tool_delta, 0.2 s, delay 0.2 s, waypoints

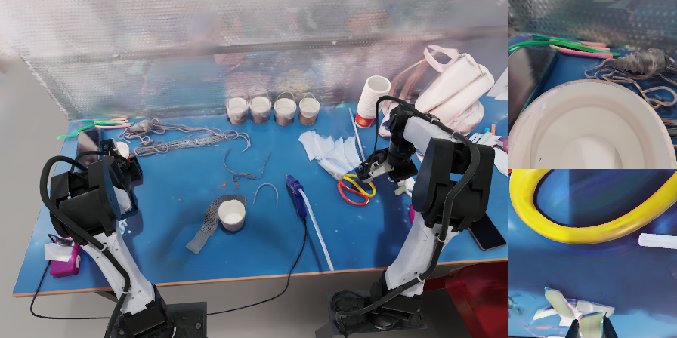R 407 789 477, 25 97 0, -17 4 98, 16. L -425 797 551, -30 37 88, 95 0 32, 62. Camera 828, -1 84 54, 100 1 0

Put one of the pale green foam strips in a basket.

R494507491498500501499 L500500500499500500498
